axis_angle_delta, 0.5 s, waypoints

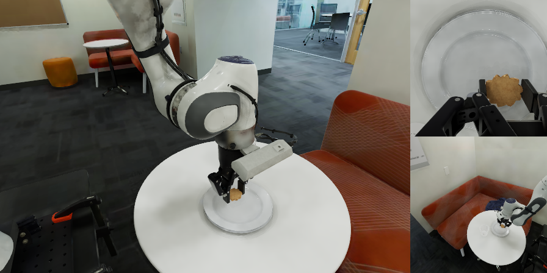R 536 -36 65, 1 0 -100, -100 -10 -1, 47. Camera 279 -407 509, 38 77 -51, 88 -46 -5

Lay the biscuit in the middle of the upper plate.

position: 2.0 0.5 -4.2; rotation: -0.20 0.66 -0.72 1.0; gripper: 2.0
